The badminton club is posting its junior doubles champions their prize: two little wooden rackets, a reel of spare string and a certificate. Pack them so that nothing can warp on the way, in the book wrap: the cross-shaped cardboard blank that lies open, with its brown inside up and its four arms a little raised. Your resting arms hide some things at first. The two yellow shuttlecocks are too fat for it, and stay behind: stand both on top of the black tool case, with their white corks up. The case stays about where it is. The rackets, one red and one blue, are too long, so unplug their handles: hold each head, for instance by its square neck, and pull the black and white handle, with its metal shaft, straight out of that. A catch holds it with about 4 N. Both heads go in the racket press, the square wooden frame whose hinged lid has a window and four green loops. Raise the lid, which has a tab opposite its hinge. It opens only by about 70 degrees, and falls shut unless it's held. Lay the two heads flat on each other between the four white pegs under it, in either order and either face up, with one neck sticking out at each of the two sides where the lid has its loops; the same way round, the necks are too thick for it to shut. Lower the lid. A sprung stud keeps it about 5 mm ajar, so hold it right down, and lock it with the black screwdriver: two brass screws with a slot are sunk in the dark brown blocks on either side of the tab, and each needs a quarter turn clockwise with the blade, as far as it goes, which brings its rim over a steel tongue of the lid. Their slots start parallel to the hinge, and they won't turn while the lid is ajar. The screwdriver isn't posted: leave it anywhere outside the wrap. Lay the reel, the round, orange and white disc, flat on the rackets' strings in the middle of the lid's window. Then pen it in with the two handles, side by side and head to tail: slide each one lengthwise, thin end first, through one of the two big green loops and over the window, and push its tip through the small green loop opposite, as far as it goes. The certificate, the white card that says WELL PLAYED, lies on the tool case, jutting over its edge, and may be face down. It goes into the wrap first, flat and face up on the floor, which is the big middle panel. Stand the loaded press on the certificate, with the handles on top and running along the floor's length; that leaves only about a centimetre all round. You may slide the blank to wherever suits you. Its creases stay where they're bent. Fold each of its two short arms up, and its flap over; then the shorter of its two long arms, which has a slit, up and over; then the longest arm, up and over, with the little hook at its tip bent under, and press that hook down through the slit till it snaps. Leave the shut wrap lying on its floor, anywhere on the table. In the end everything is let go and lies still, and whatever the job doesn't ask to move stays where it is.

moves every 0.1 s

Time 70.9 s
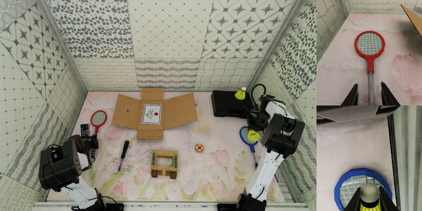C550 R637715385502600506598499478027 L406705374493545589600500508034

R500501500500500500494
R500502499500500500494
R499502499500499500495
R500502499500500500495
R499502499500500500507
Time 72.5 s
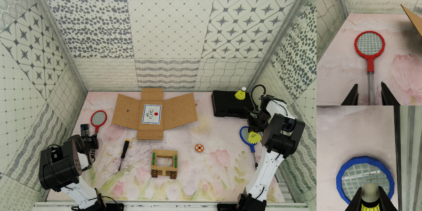C550 R635711381499600499598501478024 L406705374493545589600500508034

R511420519510500490500
R521413537520500482500
R515411547528499474500
R505410552534497469500
R493420550537497467500
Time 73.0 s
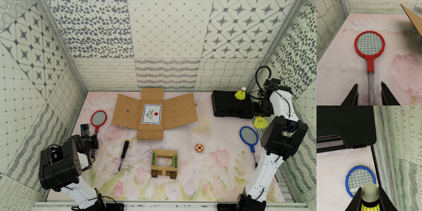C550 R638687394521595521597483480024 L406705374493545589600500508034

R489430549539499467500
R491438548541502468500
R494439549544504469500
R494435548547506471500
R493428546551508473500
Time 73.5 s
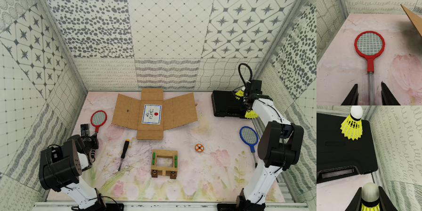C550 R628680406548570553588459475024 L406705374493545589600500508034

R491423544554509477500
R490420540555510480500
R490422535555511483500
R489427532555512486500
R489442530552513491500
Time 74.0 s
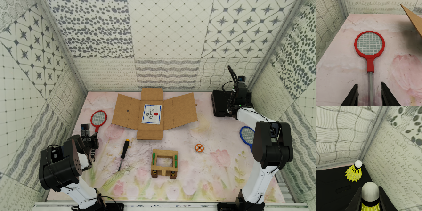C550 R620666420563524574576462447024 L406705374493545589600500508034

R488459527548513495500
R487467527547512499500
R485461529549511501500
R486476528544508503500
R488499523536506503500
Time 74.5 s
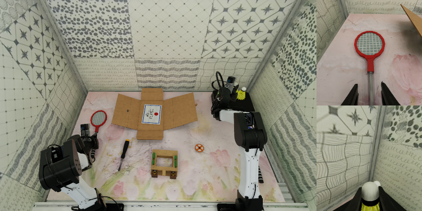C550 R612669435570491570569487429024 L406705374493545589600500508034

R494520512524505503500
R499531506515504502500
R502522501510503501500
R502508500510502501500
R501497501510501500500
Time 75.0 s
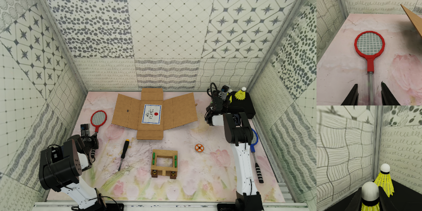C550 R611685438573485567567495426024 L406705374493545589600500508034

R500498501507500500500
R501498501505500500500
R501498501504500500500
R501497502503501500500
R500498502
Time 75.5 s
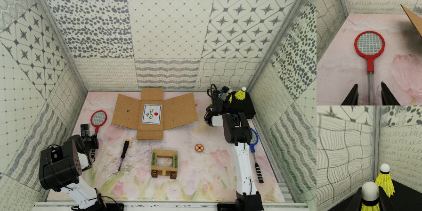C550 R611685437573484566567497426024 L406705374493545589600500508034

R500497502
R501497502
R500498501
R500497501
R500498500
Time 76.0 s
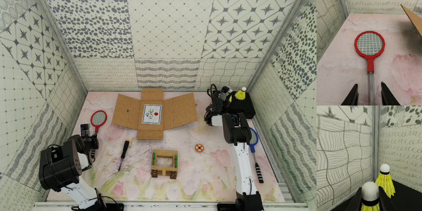C550 R612685438574483565566498425024 L406705374493545589600500508034

R500498500
R500497500
R500498500
R500498500
R500498500
R500498500
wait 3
R500499500500499500525
R500499500500499500525
R499499500500499500516
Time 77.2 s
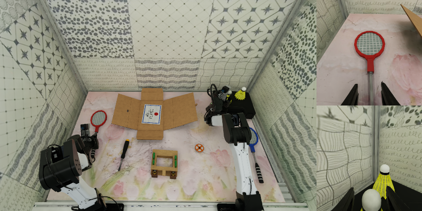C550 R612685438574482565566499425048 L406705374493545589600500508034

hold
hold
hold
hold
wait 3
R495490496
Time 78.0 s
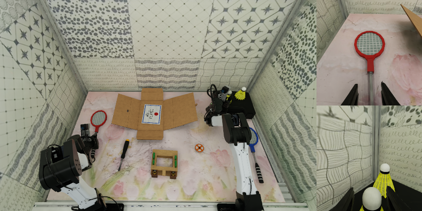C550 R612686438574483565566498425049 L406705374493545589600500508034

R490482491
R484471485
R479454482504501500500
R476441478506502501500
R477439475506503501500
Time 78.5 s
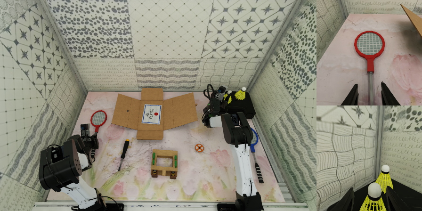C550 R603679433571484569569496428049 L406705374493545589600500508034

R472470476494490501500
R467501478482478500500
R464529461468470502500
R460542448460466506500
R462541432457468512500
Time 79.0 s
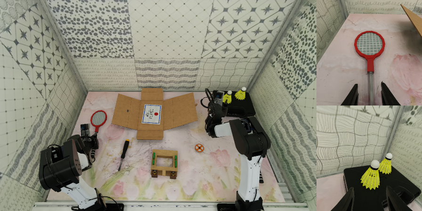C550 R592683415550511586586477454049 L406705374493545589600500508034

R462536425456471517500
R460529424457476521500
R459529421456479523500
R457528422455483523500
R457528420454485523500
